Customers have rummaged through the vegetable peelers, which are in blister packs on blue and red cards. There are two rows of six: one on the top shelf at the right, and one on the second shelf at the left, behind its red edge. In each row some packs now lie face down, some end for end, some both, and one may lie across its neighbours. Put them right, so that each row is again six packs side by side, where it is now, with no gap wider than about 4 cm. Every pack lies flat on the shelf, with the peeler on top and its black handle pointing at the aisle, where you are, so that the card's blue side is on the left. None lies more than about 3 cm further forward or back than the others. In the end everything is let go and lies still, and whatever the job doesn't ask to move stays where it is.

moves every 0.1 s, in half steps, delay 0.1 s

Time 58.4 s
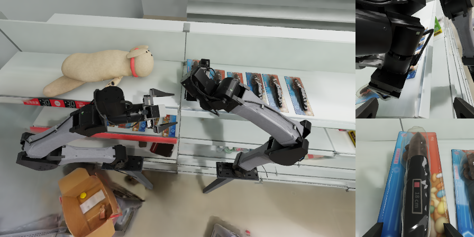C560 R520625361491558581599512502062 L498609322596515523512553416090

R524550504497518478490 L507562488452488501500
R522538505499516480490 L510556495462488502500
R524532504501514480490 L512550499470488504500
R528528502501512480490 L512544497474490504500
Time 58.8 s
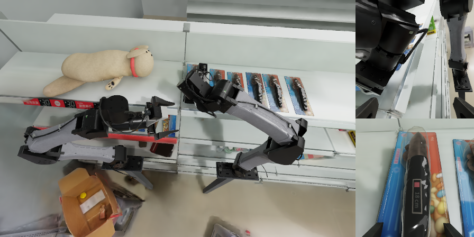C560 R520630361494561579599510499062 L499617319595521523515532407090

R528526502501512480490 L512540497478492503500
R528522502501512480490 L512538497482494503500
R526522502501512480490 L512538495484494503500
R526524502501512480490 L512536495484494503500
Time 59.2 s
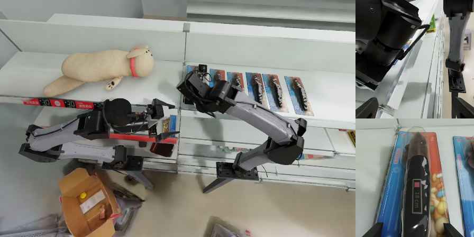C560 R520631361495562579599510499062 L500620319594523524518525405090

R526526502501512480490 L514534495484496503500
R528526502501512478490 L510528497488496501500
R528524502501510478490 L510524497492496502500
R526522502501510478490 L510522497
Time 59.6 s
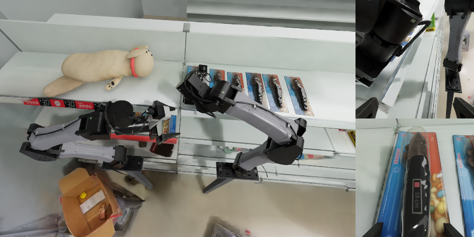C560 R520631361495562579599510498062 L500621318594524524519520404090

R526522502501510478490 L510518497
R526522502501510478490 L510518497
R528520502501510480490 L510518497
R528512500503508482490 L510516497
